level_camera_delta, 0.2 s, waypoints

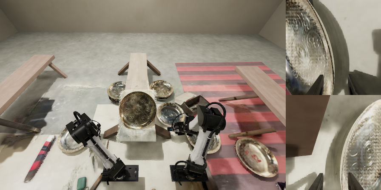R 276 908 422, -35 81 46, -4 -51 86, 36. L -405 909 322, -47 83 29, 84 52 -14, 36. Camera 949, 1 75 66, 100 -1 0

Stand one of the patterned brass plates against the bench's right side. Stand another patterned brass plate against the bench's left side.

R501507518503500499499 L489507511504503500499
